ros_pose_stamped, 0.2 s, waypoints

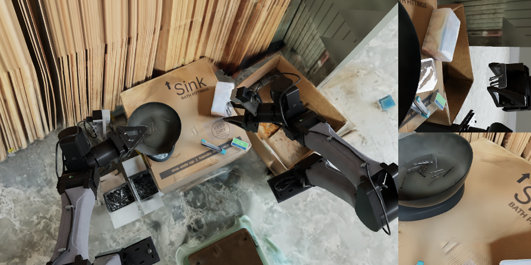R 267 -165 343, 52 73 -44, 77 -62 -12, 47. L 302 100 385, 19 -92 -35, -3 -37 93, 59. Camera 34 40 1243, 23 -10 -97, -42 -91 0
right_pose: {position: {x: 0.2669, y: -0.1647, z: 0.3427}, orientation: {x: -0.779, y: -0.338, z: -0.452, w: 0.272}}
right_gripper: {position: 0.0467}
left_pose: {position: {x: 0.3016, y: 0.0998, z: 0.3854}, orientation: {x: 0.822, y: 0.039, z: 0.088, w: 0.561}}
left_gripper: {position: 0.0592}

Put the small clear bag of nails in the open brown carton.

right_pose: {position: {x: 0.2527, y: -0.1995, z: 0.3269}, orientation: {x: -0.811, y: -0.344, z: -0.394, w: 0.262}}
right_gripper: {position: 0.0023}
left_pose: {position: {x: 0.3120, y: 0.1219, z: 0.3574}, orientation: {x: 0.858, y: 0.062, z: 0.070, w: 0.505}}
left_gripper: {position: 0.0587}
